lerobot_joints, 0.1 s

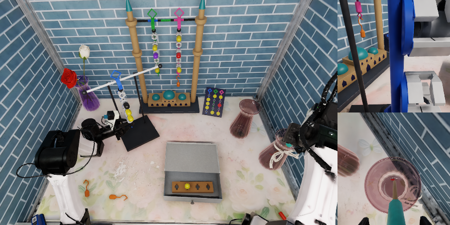R joints -33 69 79 -61 -1 -1, 261 -474 289, 53 -33 -78, -54 -84 0, 49. L joints 3 121 51 69 64 2, 452 176 143, 48 -88 -1, -88 -48 -1, 20. Camera -89 -39 847, 65 3 -76, 1 -100 -3
{"right_j1.pos": -33.2, "right_j2.pos": 69.4, "right_j3.pos": 78.8, "right_j4.pos": -60.6, "right_j5.pos": -0.6, "right_j6.pos": -0.7, "right_grip.pos": 53, "left_j1.pos": 3.1, "left_j2.pos": 121.3, "left_j3.pos": 51.2, "left_j4.pos": 68.9, "left_j5.pos": 64.3, "left_j6.pos": 1.6, "left_grip.pos": 21}

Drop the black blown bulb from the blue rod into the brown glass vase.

{"right_j1.pos": -33.1, "right_j2.pos": 67.9, "right_j3.pos": 83.8, "right_j4.pos": -70.4, "right_j5.pos": 0.0, "right_j6.pos": 0.0, "right_grip.pos": 54, "left_j1.pos": 3.1, "left_j2.pos": 121.3, "left_j3.pos": 51.2, "left_j4.pos": 68.9, "left_j5.pos": 64.3, "left_j6.pos": 1.6, "left_grip.pos": 11}
